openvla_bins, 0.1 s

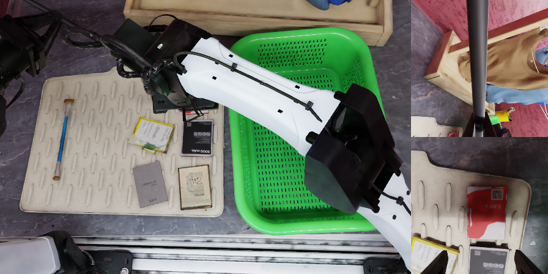R -33 -72 710, 6 10 99, 100 -7 -6, 73. L -259 -201 630, 54 -73 42, 33 -27 -90, 10. Camera 705, -8 -34 -94

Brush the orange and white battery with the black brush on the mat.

128 128 128 128 128 128 196 128 128 128 128 128 128 0
